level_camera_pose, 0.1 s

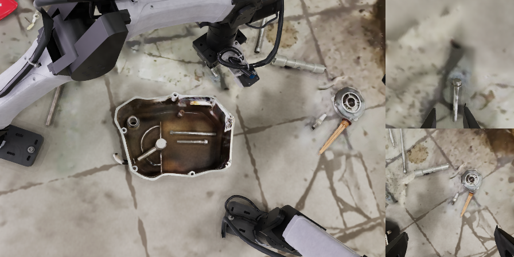R 427 387 145, 15 89 43, 95 0 -32, 92. L 177 662 285, 13 99 -11, -79 4 -61, 26. Camera 698, 18 97 18, 98 -18 0
R607597286515589543595500468092 L544665321513599489421504439026

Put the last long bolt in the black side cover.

L542671322509599486421499439026
